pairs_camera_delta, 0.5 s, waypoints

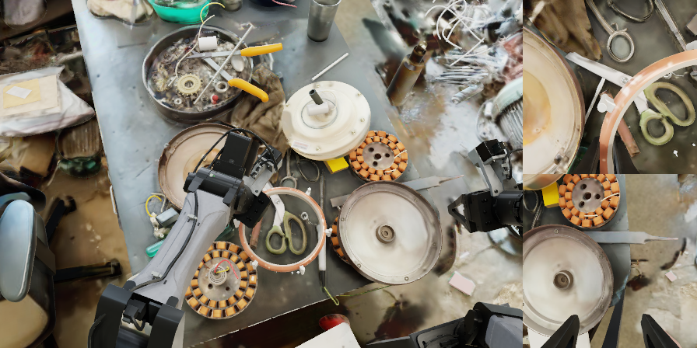R 382 58 816, -26 3 97, 95 -18 26, 59. L -19 59 893, 24 15 96, 79 55 -29, 13. Camera 924, 0 -39 -92

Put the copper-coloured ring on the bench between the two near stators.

R: rotation rx=+0.0 ry=-0.1 rz=+0.0 grip=+1 | L: position x=+8 y=-5 z=-14 rotation rx=+2.6 ry=+2.7 rz=+0.4 grip=-13
